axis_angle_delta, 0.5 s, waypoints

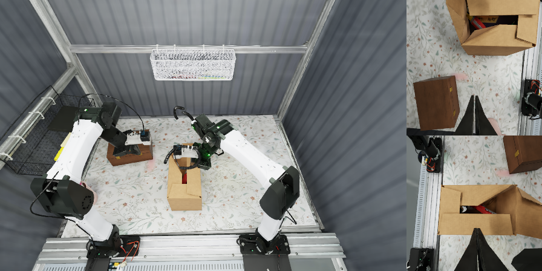R 249 -15 223, -5 48 -87, 100 7 -2, 0. L 307 213 243, 5 -40 -91, -100 -6 -3, 0. Camera -128 -49 877, 64 -1 -77, -2 -100 0

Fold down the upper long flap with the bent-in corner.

right position: 4.9 0.7 2.9; rotation: 0.89 0.24 0.38 8.5
left position: 0.0 0.0 0.0; rotation: -0.81 -0.26 0.53 0.3
